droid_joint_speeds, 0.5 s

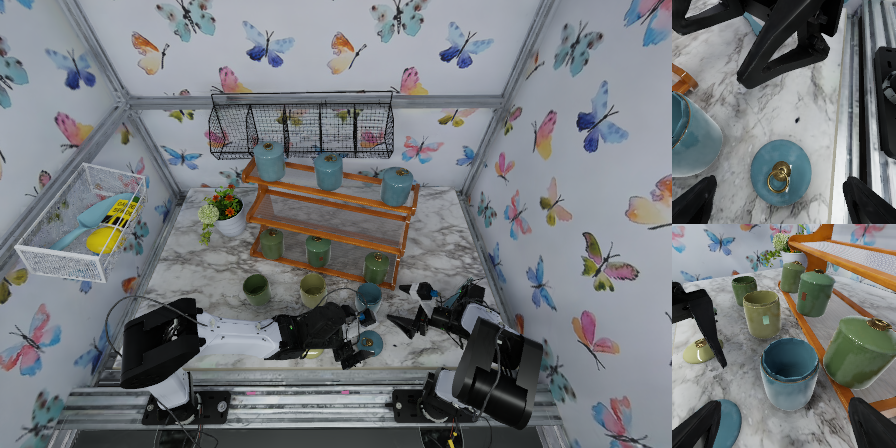R joints -27 77 26 -35 -75 -86, 224 -230 110, 45 86 -24, 88 -47 -1, 89. L joints -71 101 50 14 4 3, 146 -135 82, 20 -78 -60, -97 -24 0, 88. Camera -122 -59 872, 63 -1 -78, -1 -100 0

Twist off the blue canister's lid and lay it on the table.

done
